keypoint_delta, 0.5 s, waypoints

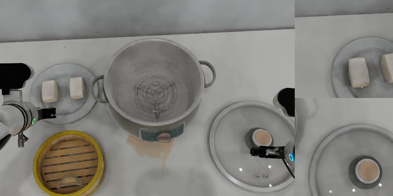R 279 684 195, 3 96 27, 100 0 -10, 62. L -261 720 315, -4 88 48, 100 3 3, 27. Camera 796, 0 90 44, 100 0 0

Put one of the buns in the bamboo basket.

R500500500496500500505500500 L498504510498496509490498500
